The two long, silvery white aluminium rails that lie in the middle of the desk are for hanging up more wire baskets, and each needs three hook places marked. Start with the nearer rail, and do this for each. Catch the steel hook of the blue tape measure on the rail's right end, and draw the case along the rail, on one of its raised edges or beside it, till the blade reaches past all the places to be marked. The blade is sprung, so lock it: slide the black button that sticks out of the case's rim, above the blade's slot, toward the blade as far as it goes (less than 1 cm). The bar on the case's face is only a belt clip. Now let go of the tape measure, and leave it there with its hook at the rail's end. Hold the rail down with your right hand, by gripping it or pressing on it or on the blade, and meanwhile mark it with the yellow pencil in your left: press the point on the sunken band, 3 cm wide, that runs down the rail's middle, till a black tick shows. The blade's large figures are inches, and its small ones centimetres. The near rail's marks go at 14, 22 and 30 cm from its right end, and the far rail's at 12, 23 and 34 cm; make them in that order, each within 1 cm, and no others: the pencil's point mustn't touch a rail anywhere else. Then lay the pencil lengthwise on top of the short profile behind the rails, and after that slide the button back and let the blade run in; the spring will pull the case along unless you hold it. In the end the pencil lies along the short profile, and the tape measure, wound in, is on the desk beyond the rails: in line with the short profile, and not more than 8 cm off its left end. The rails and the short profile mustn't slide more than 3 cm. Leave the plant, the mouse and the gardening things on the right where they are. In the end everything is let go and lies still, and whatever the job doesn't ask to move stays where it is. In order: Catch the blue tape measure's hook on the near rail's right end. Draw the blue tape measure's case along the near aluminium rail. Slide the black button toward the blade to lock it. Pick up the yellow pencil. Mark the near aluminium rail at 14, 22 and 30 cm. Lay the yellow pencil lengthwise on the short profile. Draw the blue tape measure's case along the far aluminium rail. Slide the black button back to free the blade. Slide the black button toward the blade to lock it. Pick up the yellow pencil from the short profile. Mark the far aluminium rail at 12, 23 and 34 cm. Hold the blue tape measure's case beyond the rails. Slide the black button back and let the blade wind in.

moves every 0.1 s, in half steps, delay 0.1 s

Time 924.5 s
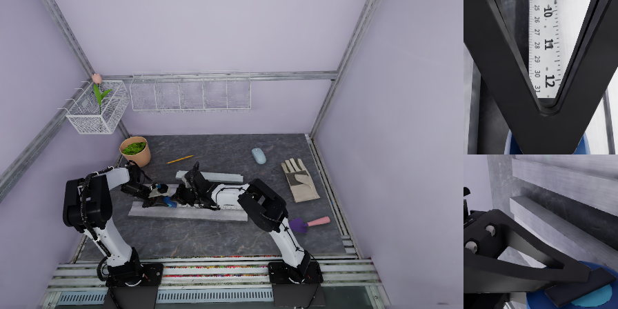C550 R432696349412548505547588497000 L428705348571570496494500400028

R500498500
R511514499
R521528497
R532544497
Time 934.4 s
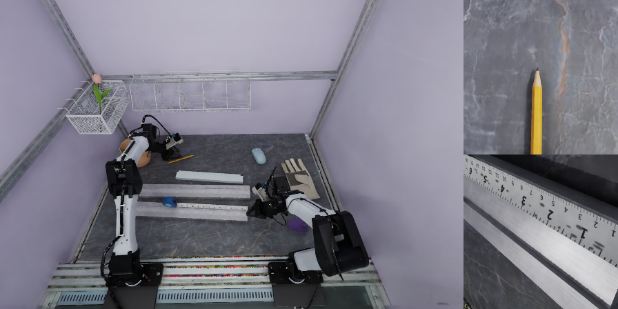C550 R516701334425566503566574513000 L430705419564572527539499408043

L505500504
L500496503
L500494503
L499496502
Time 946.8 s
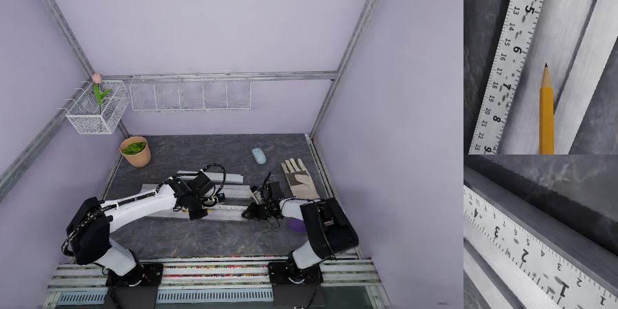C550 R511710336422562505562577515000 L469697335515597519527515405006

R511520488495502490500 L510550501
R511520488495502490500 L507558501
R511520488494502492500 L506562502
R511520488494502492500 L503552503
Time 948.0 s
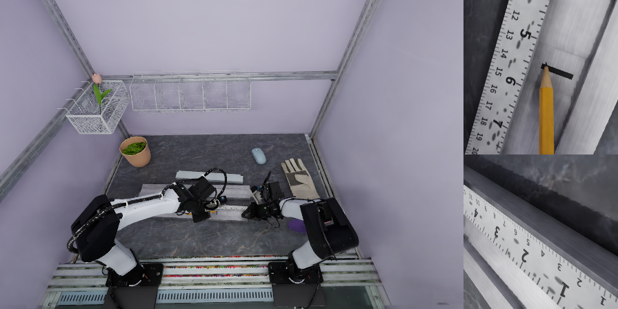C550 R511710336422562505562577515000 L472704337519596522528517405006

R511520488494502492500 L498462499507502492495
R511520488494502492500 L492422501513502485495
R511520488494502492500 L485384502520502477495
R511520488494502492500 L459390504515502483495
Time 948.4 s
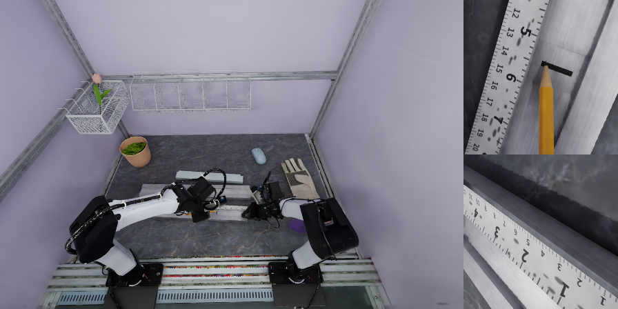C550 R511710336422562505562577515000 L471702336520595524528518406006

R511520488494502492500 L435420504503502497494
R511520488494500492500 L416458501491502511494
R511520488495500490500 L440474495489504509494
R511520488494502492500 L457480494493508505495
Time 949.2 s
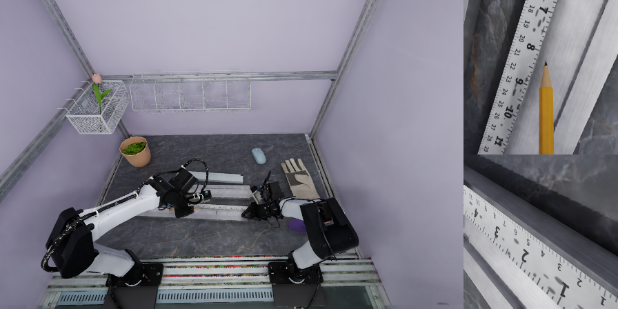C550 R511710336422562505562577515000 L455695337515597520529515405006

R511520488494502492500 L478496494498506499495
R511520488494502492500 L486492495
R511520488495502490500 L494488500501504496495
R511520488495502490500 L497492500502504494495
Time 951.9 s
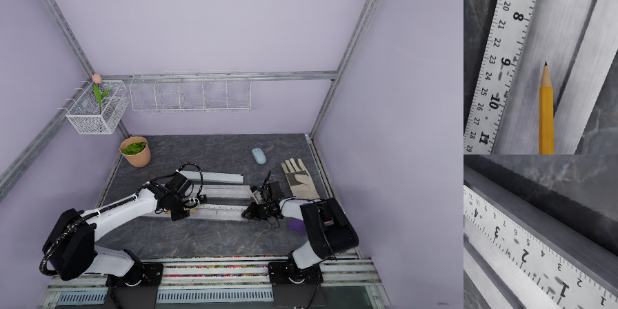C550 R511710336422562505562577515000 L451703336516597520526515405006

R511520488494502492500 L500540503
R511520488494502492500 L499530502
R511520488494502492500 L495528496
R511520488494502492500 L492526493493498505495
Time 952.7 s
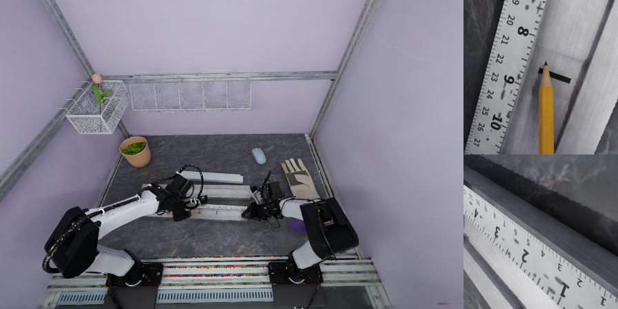C550 R511710336422562505562577515000 L452704338518596522526517405006

R511520488494502492500 L500452503516500490495
R511520488494502492500 L493418505525498484495
R511520488495502490500 L488392508530498481495
R511520488495502490500 L453422502511498494495
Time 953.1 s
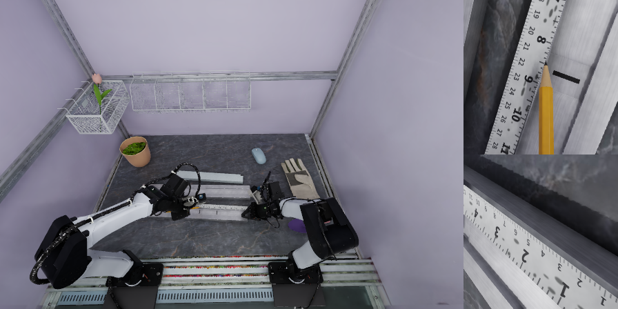C550 R511710336422562505562577515000 L453697339524592530528524407006

R511520488494502492500 L429460496491500508494
R512520489494502492500 L416486493478502516494
R512520489495502490500 L445494486481506513495
R511520488495502490500 L458512481481510513495
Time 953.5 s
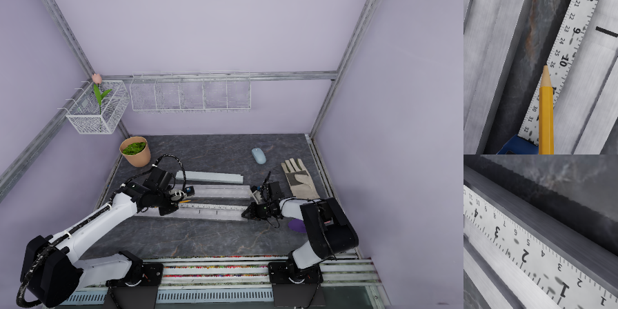C550 R511710336422562505562577515000 L440689340521592531532524408006

R511520488494500492500 L465522482481510510495
R512520489494502492500 L465526488484506510495
R511520488495502490500 L467522492485504508495
R511520488495502490500 L475520492488506508495
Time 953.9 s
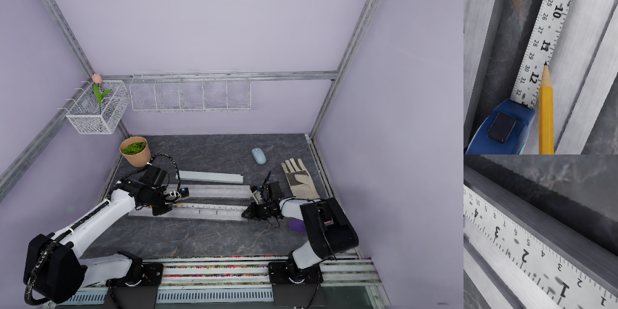C550 R511710336422562505562577515000 L435691339518595525529519406006

R512520489495502490500 L480518490488504505495
R511520488495502490500 L487514491490504505495
R511520488495502490500 L492516491493502502495
R512520489495502490500 L495520490493502502495
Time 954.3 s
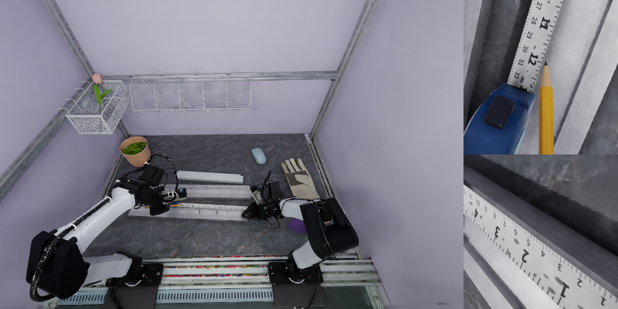C550 R511710336422562505562577515000 L432693339516596522527517405006

R512520489495502490500 L495524490493502502495
R512520489495502490500 L495528493493500502495
R512520489495502490500 L498524496
R512520489495502490500 L498518499
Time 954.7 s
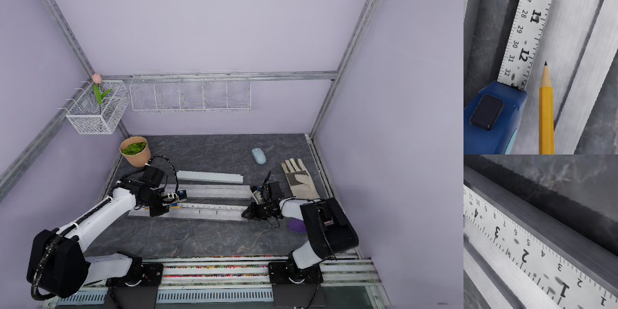C550 R511710336422562505562577515000 L432696338515597520526515405006

R512520489495502490500 L498512499
R511520488495502490500 L500508497
R511520488494502492500 L498510496
R512520489495502490500 L498510496
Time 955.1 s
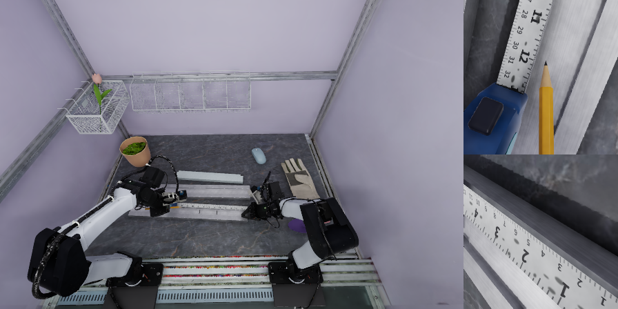C550 R511710336422562505562577515000 L432696338515597520527515405006

R512520489495502490500 L498508496
R512520489495502490500 L500504497
R512520489494502492500
R512520489495502490500
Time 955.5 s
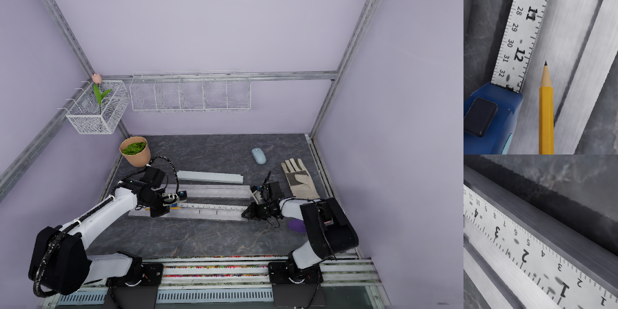C550 R511710336422562505562577515000 L432697338515597519527514405006

R511520488495502490500
R511520488495502490500
R512520489495502490500
R512520489495502490500
R511520488495502490500 L500508497
R512520489495502490500 L498516496
R512520489495502490500 L498530496
R511520488495502490500 L501538498
R511520488494502492500 L502540504
R512520489495502490500 L503538508
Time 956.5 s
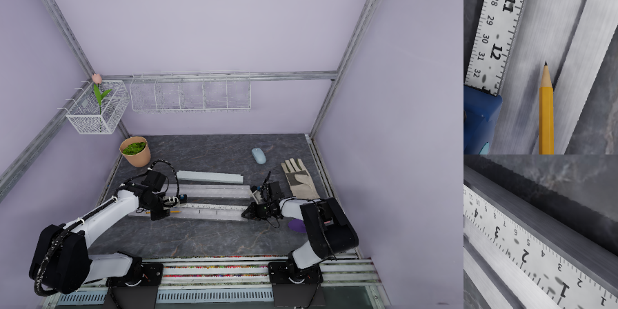C550 R511710336422562505562577515000 L431703336514598516527512404006

R511520488495502490500 L504526514507502498495
R511520488495502490500 L501524508
R512520489495502490500 L496522502
R512520489495502490500 L491522498
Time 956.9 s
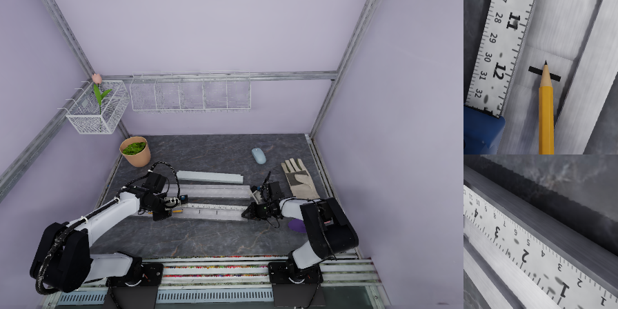C550 R511710336422562505562577515000 L433705338518596520526514405006

R511520488494502492500 L490520494496498507495
R511520488495502490500 L488520492496498507494
R512520489495502490500 L488514492498498506495
R512520489495502490500 L488508495500500506495
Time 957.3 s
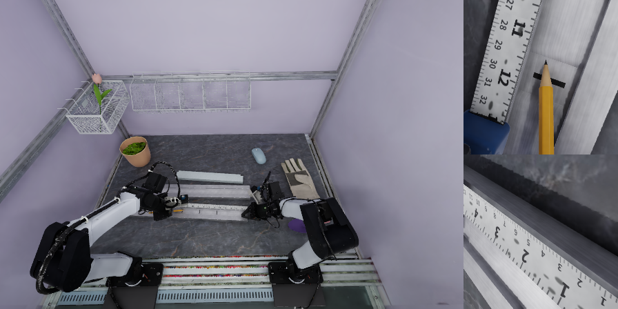C550 R511710336422562505562577515000 L433705338519596521526515405006

R511520488495502490500 L490476502514498502495
R512520489495502490500 L492444509528498498495
R511520488495502490500 L497412519541500493495
R511520488495502490500 L502392528547500489494
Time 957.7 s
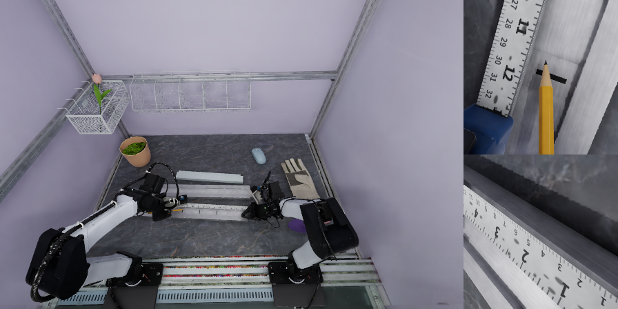C550 R511710336422562505562577515000 L433701338521594527527521406006

R512520489495502490500 L513418546529506485494
R512520489494502492500 L527442566512514481495
R511520488495502490500 L531458570500516482494
R511520488495502490500 L541464574497522479495
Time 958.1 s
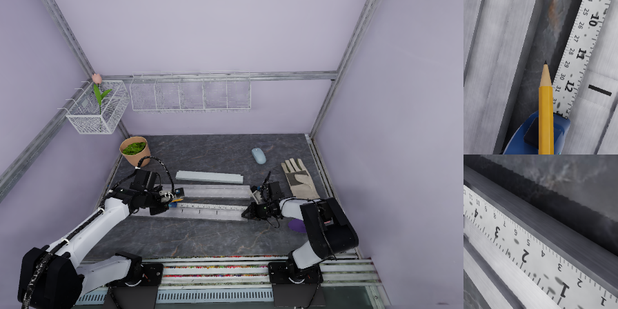C550 R511710336422562505562577515000 L435692346529589535527528408006

R512520489495502490500 L547462576498526475495
R511520488494502492500 L552466583495528472495
R511520488495502490500 L553476582493528472495
R511520488495502490500 L554482577491530471495
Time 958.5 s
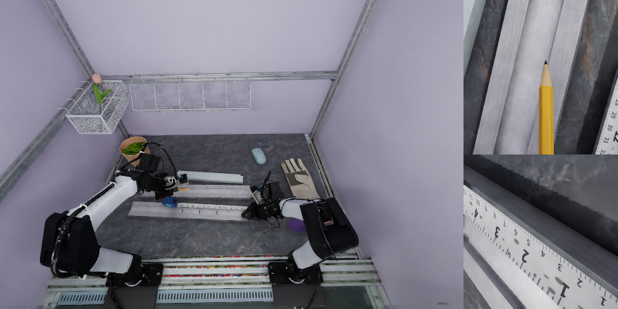C550 R511710336422562505562577515000 L440690358540587529521521405006

R512520489495502490500 L554484572490530472495
R511520488494502492500 L553490570488530471495
R511520488495502490500 L551494569488528471494
R512520489495502490500 L551500566487528470494
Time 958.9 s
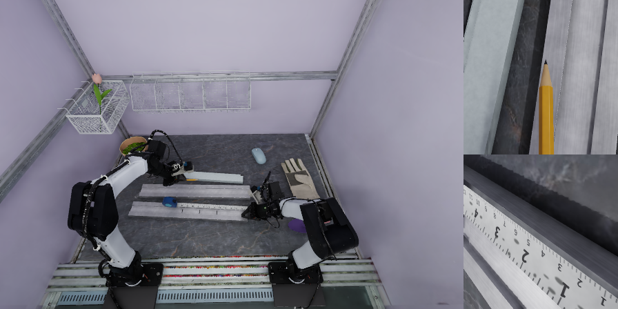C550 R511710336422562505562577515000 L448691373556582515510512401006

R512520489495502490500 L549506562485528471495
R511520488494502492500 L545508555487526472494
R511520488495502490500 L541508544487524475495
R511520488495502490500 L530502521489518482494
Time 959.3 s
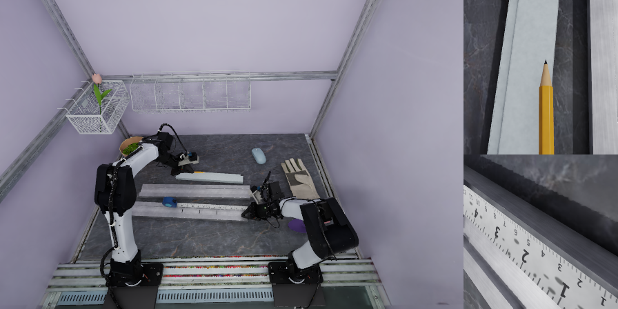C550 R511710336422562505562577515000 L453695385565576505501506400006

R512520489495502490500 L522504509489514485494
R512520489495502490500 L517510499492510488495
R512520489495502490500 L516514503494508489494
R511520488495502490500 L513518506495508490494
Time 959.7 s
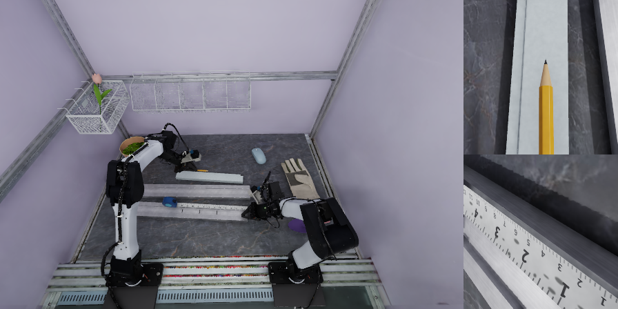C550 R511710336422562505562577515000 L456699388569572498495502400006

R511520488495502490500 L512512508497506492494
R512520489495502490500 L510506506497506492494
R512520489495502490500 L509504502498504493495
R512520489495502490500 L509504502500502494494
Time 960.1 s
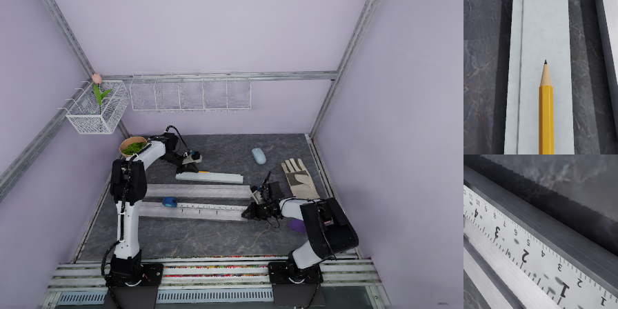C550 R511710336422562505562577515000 L457702389570571496493501400006

R512520489495502490500 L507508501
R511520488494502492500 L506510500
R511520488494502492500 L505510497
R512520489495502490500 L505510494495502496494
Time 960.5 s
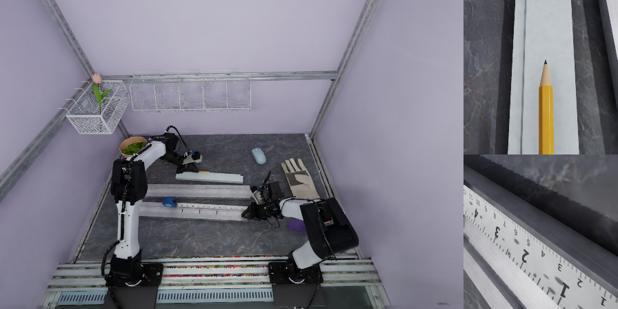C550 R511710336422562505562577515000 L457702390571571496493502400006

R511520488495502490500 L505508494495502496495
R512520489495502490500 L505508494495502496494
R511520488494502492500 L505506494495502496495
R511520488495502490500 L507506495495502496494
R512520489495502490500 L505504497
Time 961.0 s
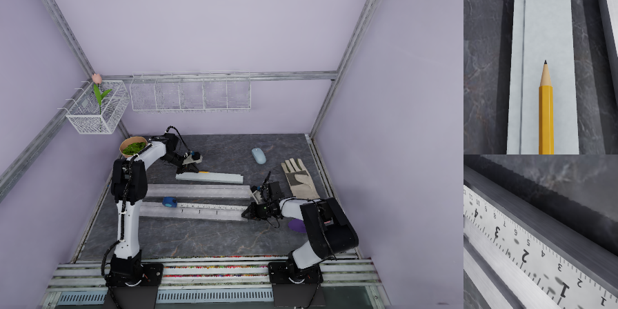C550 R511710336422562505562577515000 L457703389571570495492501400006

R512520489495502490500
R511520488495502490500 L503496500
R512520489495502490500 L502492501
R512520489495502490500 L502492501
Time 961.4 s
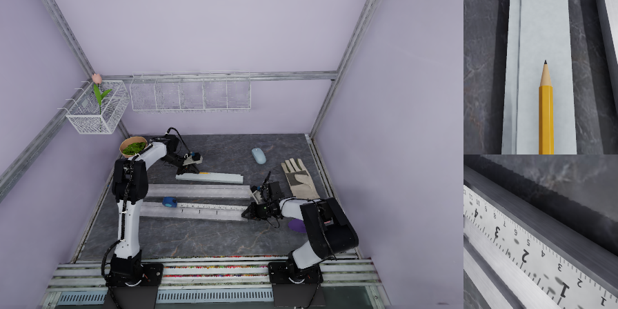C550 R511710336422562505562577515000 L458704389572569494492500400006

R511520488495502490500 L502494501
R511520488494502492500 L502494501
R512520489494502492500
R512520489495502490500
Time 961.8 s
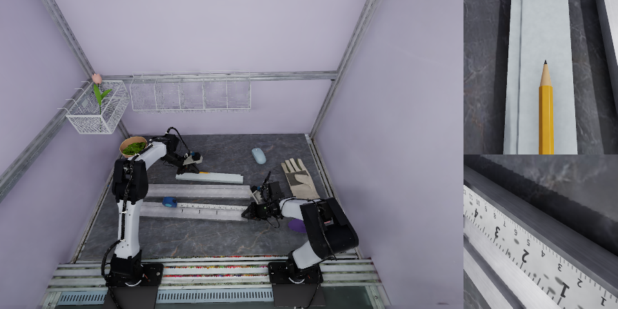C550 R511710336422562505562577515000 L458704389572569494492500400006

R511520488495502490500
R511520488495502490500
R512520489494502492500
R508500497502502494500 L499508502
R507482504511502496500 L499516502
R505452512524502500500 L499530502500500503494
R501424520536502505500 L500544500500500506494
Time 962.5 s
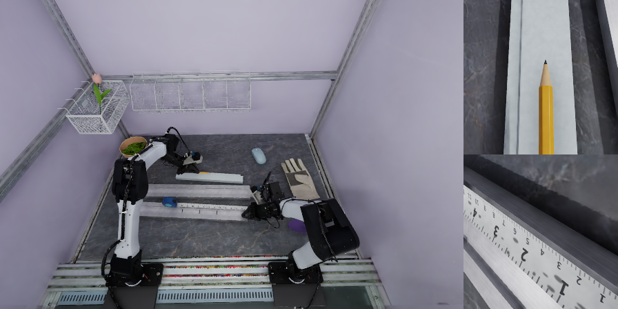C550 R512710336424565507565574516000 L458703389572569494492500400006

R493422523535498509500 L498548499
R490434520528496511500 L495550496498498506495
R491456513518496510500 L493546496499498507494
R491462511513496509500 L493538496499498507494
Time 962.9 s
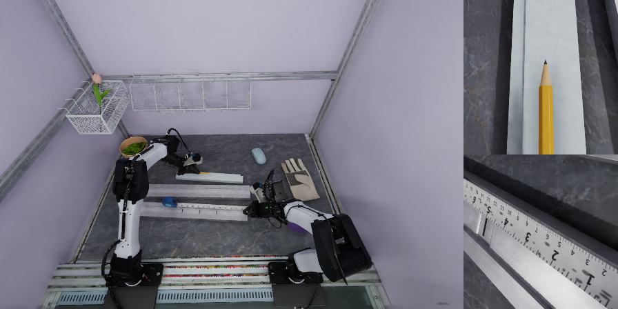C550 R513704337424563515565572523000 L458706390572569495492502400006

R489460512515496510500 L494532498499498507494
R489462512514496512500 L494528498498498506495
R488464511514494512500 L493528496496498507494
R488464511514494512500 L492528493496498507521
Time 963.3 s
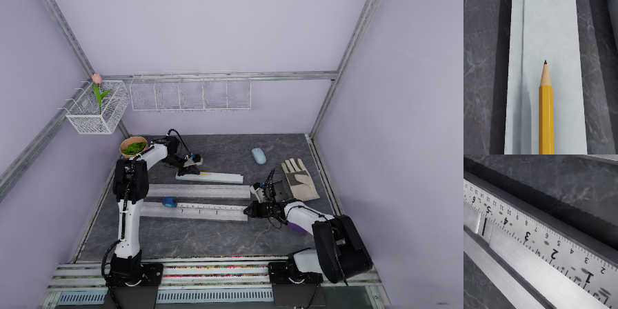C550 R513703337424564516565572523000 L458707390572569496492502400006

R488464511514494512500 L494528495496498507521
R488466511512496511500 L494524495495498506516
R491472511511496509500 L497516497
R494480510508498507500 L498508499
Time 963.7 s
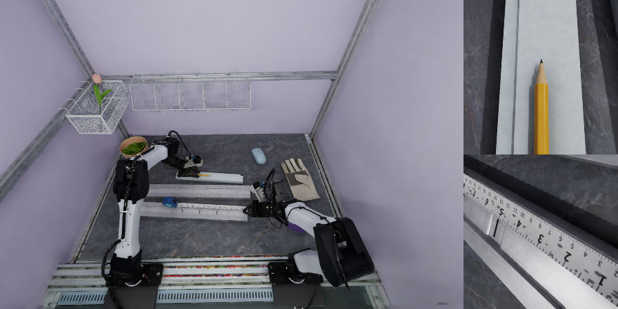C550 R512701338423561517563573526000 L457710389571571495493500400025

R495486509505498504500
R481484510500500503500 L499484502504500501500
R469480510497500503500 L500462506510500501500
R447474509492504503500 L496438505516500500500
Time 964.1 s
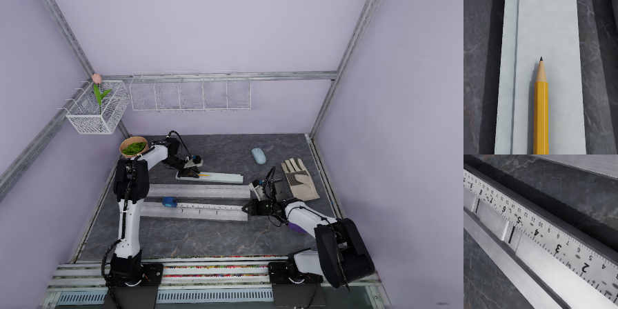C550 R509697339420558516560574530000 L457710389571571495493500400025

R434472511485506502500 L495412503520500499500
R430476516480510501500 L492390503525500498500
R432478523479514500500 L481386488522500496535
R432482523477516499500 L468398469517500496535
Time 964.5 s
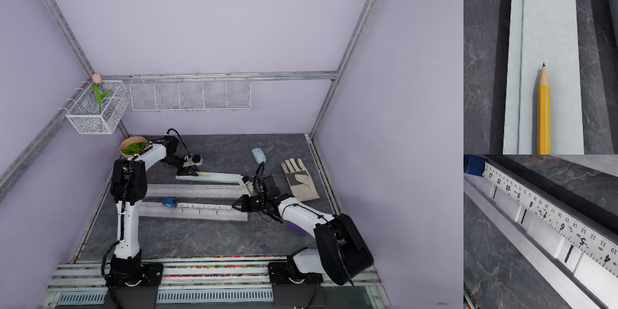C550 R497691339418555511556578528000 L457703389570571500493507400042

R428482522477516499500 L457416452510502498517
R425484525477518499500 L445430444504500498500
R422484525477518499500 L439434439
R424486526477518499500 L439434433503502500500
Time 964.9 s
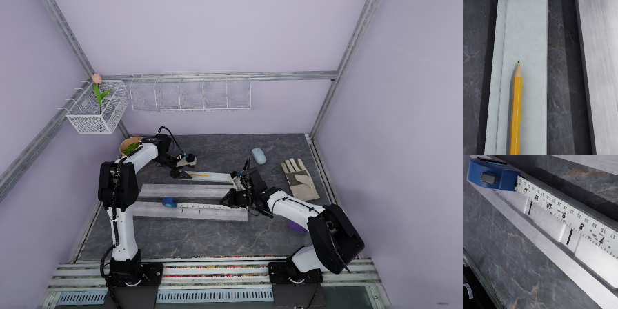C550 R484685341417555508555581520000 L449696382570572500495506400060

R422488525476518500500 L442434430
R421492526477518499500 L442438427504504501500
R421494526477516499500 L441444424503504500500
R419500525479516500500 L440450423502504501500
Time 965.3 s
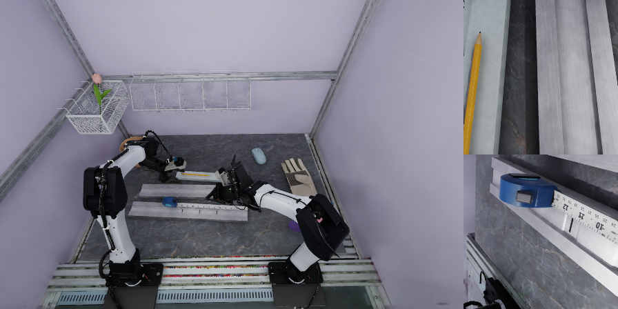C550 R470681343416553505553584511000 L440691372569573499495504400060

R419506525479516500500 L441456422
R421512521480514498500 L443460420500506500500
R429524520484514497500 L446466423500506500500
R443530519490514496500 L452470428
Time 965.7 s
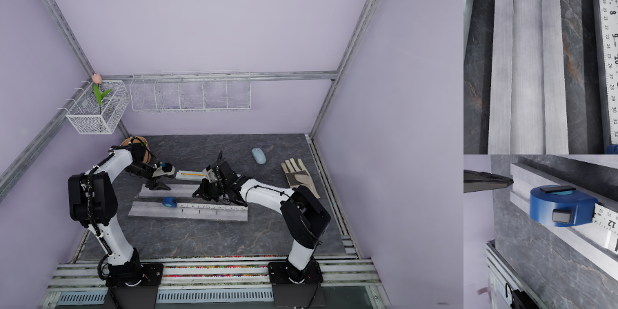C550 R456680345415552502552585503000 L430689362568573498496501400060

R456536517493512496500 L459476432502506501500
R463534518494512498500 L467476441503506500500
R474526517497510497500 L480474459504506501500
R483520517500510497500 L487480467504504498500
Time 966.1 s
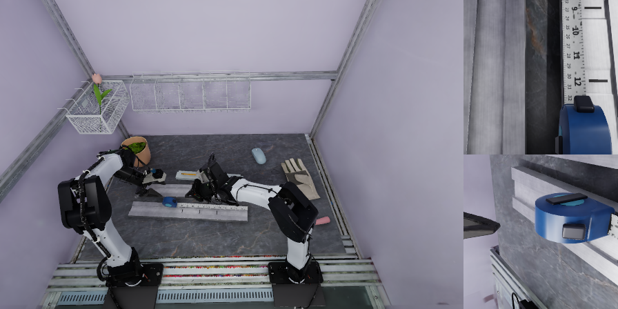C550 R450683345415552501552585499000 L423689354568574496496499400060

R487518515500510497500 L491486471
R487520515500508497500 L490490472
R487524512500508497500 L489488477
R489524512498508496500 L490486484507502501500
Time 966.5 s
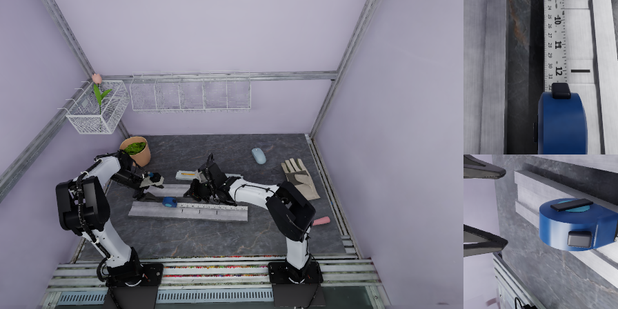C550 R449683346414552502552586499000 L422692351568573494495497400060

R491522511498508496500 L492484488507502501500
R492520512500508494500 L495486490508502499500
R494520513501508496500 L497488495508502499500
R495520512501508496500 L497488495508502499500
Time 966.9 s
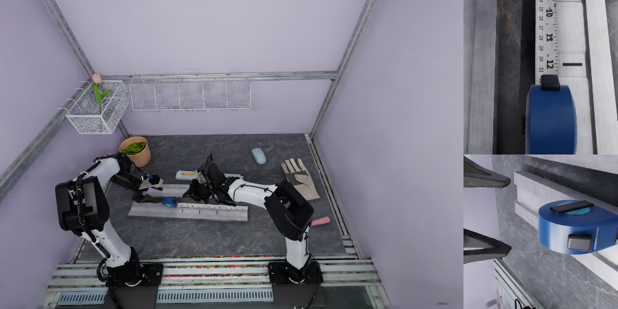C550 R448684346414552502551586499000 L421693350568573494495496400060

R496522510500508494500 L498484496508502499500
R498520509498506496500 L498482496508502499500
R498512506 L498480496508502499500
R499502504 L498480496508500499500
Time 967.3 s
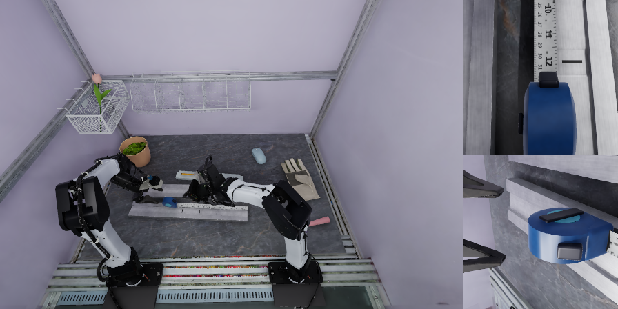C550 R448687347416554504553584497000 L421694350567574494494497400060

R499496502 L498480496508500499500
R499496502 L500480497507500498500
L501484498
L503490500
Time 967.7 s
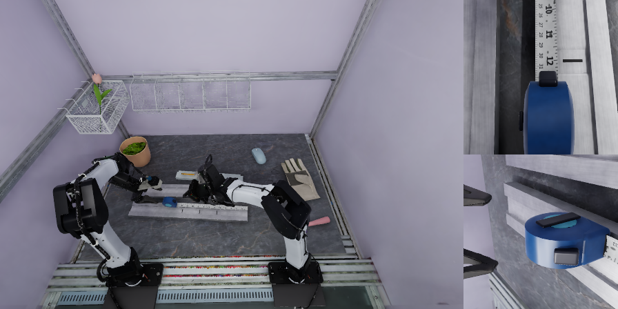C550 R448687348416553505553585497000 L420692349567574496494500400060

L504494498
L504494498
L503496500
L503496500
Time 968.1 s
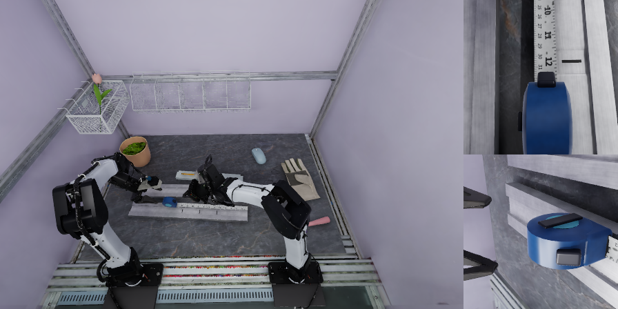C550 R448686348415553505553585497000 L421692349567574496494501400060

L502496501
L502496501
hold
hold
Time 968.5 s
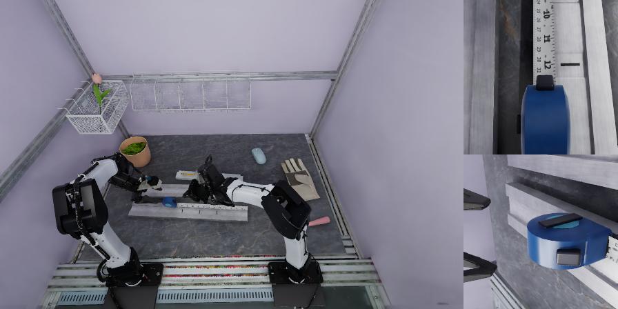C550 R448686348415553505553585497000 L421691349568573496494500400060

hold
L503510503501500498500
L509522502501500496500
L519550503501500490500
L528576501499500486500
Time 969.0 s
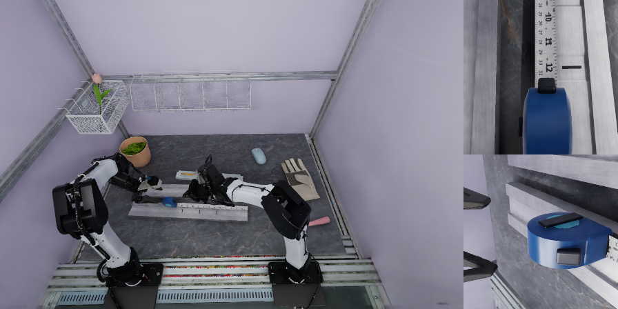C550 R448686348415553505553585497000 L421692349569572497495501400060

L526570504498500487500
L522570509499500489500
L525564511502500491500
L523552507501502493500
